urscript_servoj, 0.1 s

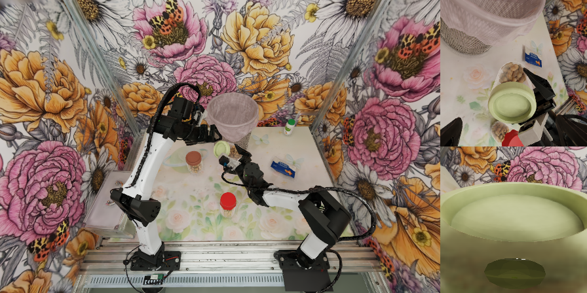R joints 43 98 48 47 18 -45, 397 -16 223, 91 41 -4, 31 -63 72, 81. L joints -22 109 131 -76 25 -18, 382 74 340, 35 -60 -72, -32 -80 51, 95. Camera -109 30 909, 62 1 -78, -1 -100 -1
servoj([0.7438, 1.7027, 0.8296, 0.8271, 0.3074, -0.7787]) # right
rq_move(40) # right
servoj([-0.3785, 1.8989, 2.2894, -1.3209, 0.4405, -0.3112]) # left
rq_move(0) # left

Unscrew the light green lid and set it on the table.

servoj([0.7436, 1.7039, 0.8240, 0.8457, 0.2987, -0.7779]) # right
rq_move(82) # right
servoj([-0.4169, 1.8718, 2.1526, -1.1915, 0.4193, -0.3371]) # left
